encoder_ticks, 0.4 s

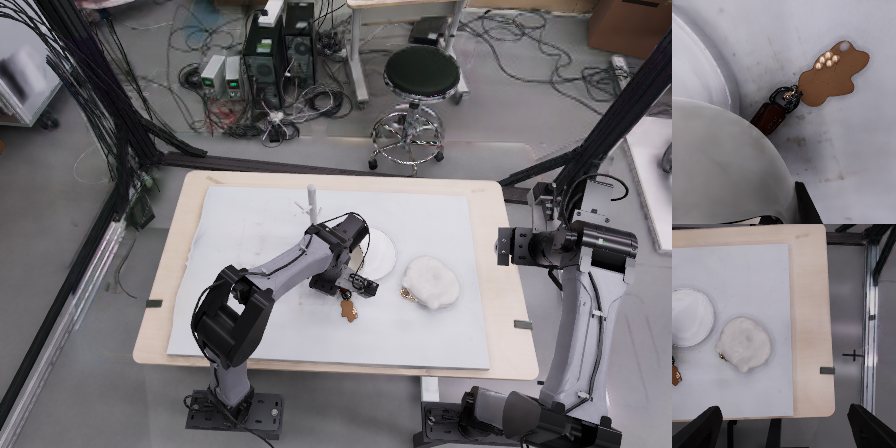R joints -14 77 99 -84 -5 -11, 278 -309 335, 47 -1 -88, -3 -100 0, 92. L joints -36 105 76 -55 -3 73, 294 64 95, 11 0 -99, -94 33 -11, 10. Camera -104 34 1022, 52 2 -85, 5 -100 0
1889,2925,3170,1096,1988,1924,92,1638,3239,2911,1417,2013,2883,10

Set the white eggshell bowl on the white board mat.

1889,2925,3170,1096,1988,1924,92,1715,3079,2746,1491,2013,2889,0
